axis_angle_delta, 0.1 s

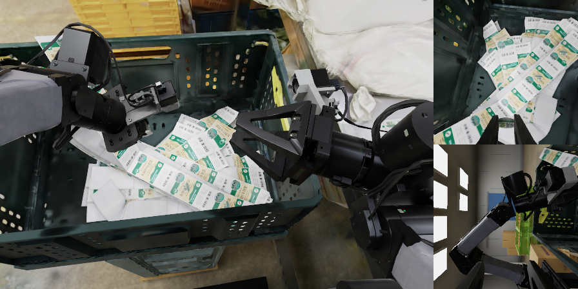R 238 -92 259, 41 91 1, 3 -1 -100, 50. L 371 49 56, 21 -46 -86, -97 -21 -13, 19. Camera 73 -9 588, 41 -13 -90, -15 -99 7

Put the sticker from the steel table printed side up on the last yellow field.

right position: 0.4 -0.9 -0.3; rotation: 0.18 0.49 -0.85 4.9; gripper: 5.0
left position: -0.2 0.9 -4.0; rotation: 0.89 0.15 -0.43 11.4; gripper: 0.0
